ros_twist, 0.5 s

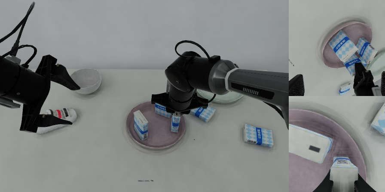R 416 -69 69, 34 -5 -94, -13 -99 0, 16. L 313 183 211, 33 -48 -81, 89 -11 43, 75. Camera 15 26 527, 71 0 -70, 0 -100 0

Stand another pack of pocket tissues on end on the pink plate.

right_twist: {linear: {x: 0.001, y: -0.001, z: -0.006}, angular: {x: 0.00, y: 0.00, z: 0.00}}
right_gripper: {position: 0.000}
left_twist: {linear: {x: 0.004, y: -0.057, z: 0.011}, angular: {x: 0.02, y: -0.22, z: -0.32}}
left_gripper: {position: 0.069}
